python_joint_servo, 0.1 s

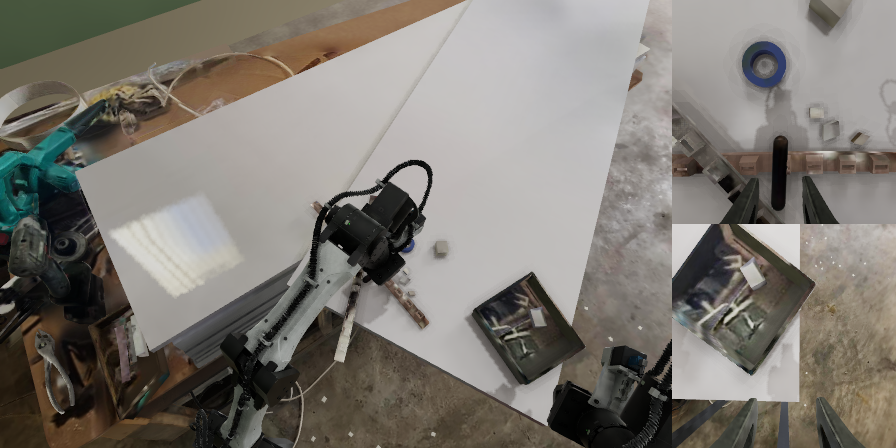R joints -6 79 99 -78 -2 -2, 307 -258 325, 53 -2 -85, -5 -100 -1, 42. L joints -15 118 136 -88 4 11, 421 103 271, 31 -16 -94, -45 -89 0, 31. Camera 97 52 970, 46 21 -86, 42 -91 0
right.servo_j([-0.103, 1.380, 1.731, -1.362, -0.035, -0.043])
right.gripper.move(0.042)
left.servo_j([-0.268, 2.064, 2.379, -1.543, 0.071, 0.192])
left.gripper.move(0.031)

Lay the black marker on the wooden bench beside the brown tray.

right.gripper.move(0.043)
left.servo_j([-0.267, 2.113, 2.384, -1.591, 0.046, 0.226])
left.gripper.move(0.029)
